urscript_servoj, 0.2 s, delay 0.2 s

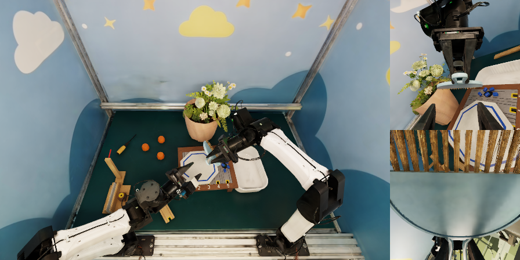R joints 28 97 93 -65 -52 71, 256 -17 259, -18 79 -59, -59 -57 -57, 24. L joints -54 50 19 35 -5 38, 203 49 263, 66 -75 7, -57 -55 -61, 47. Camera -125 58 890, 64 -1 -77, 0 -100 2
servoj([0.4973, 1.6873, 1.6190, -1.1342, -0.9016, 1.2310]) # right
rq_move(190) # right
servoj([-0.9506, 0.8655, 0.3310, 0.6022, -0.0940, 0.6610]) # left
rq_move(126) # left

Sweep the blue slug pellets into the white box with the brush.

servoj([0.4980, 1.7063, 1.6139, -1.0729, -0.9216, 1.2288]) # right
rq_move(255) # right
rq_move(129) # left
